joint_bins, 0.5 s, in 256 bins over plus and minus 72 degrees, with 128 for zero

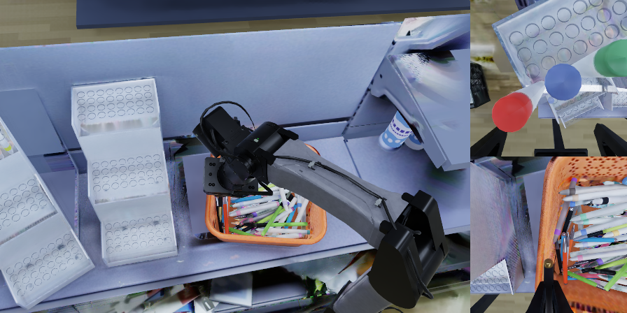R joints 36 92 78 -59 5 45, 292 -112 153, 29 11 -95, -15 -98 -16, 8. L joints 13 77 98 -85 7 12, 270 357 302, 43 -1 -90, -1 -100 1, 92. Camera -75 7 893, 49 -18 -85, -20 -97 9

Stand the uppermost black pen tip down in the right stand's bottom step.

159 111 100 177 164 111 0 128 128 128 128 128 128 255
